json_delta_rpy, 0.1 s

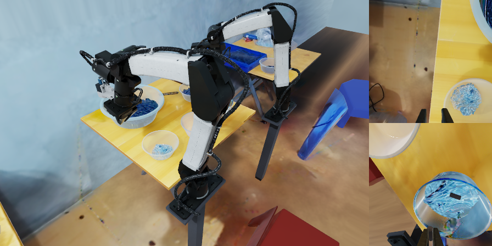R 227 -101 127, -23 10 -97, 86 -45 -25, 5. L 295 356 192, 32 3 -95, 9 -100 0, 16. Camera -280 681 676, 52 -58 -62, -74 -67 0

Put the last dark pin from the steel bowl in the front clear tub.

{"right": {"position": {"x": -5.7, "y": 23.9, "z": -8.0}, "rotation": {"roll": 0.8, "pitch": -3.1, "yaw": 2.7}, "grip": 0.00}, "left": {"grip": 0.16}}
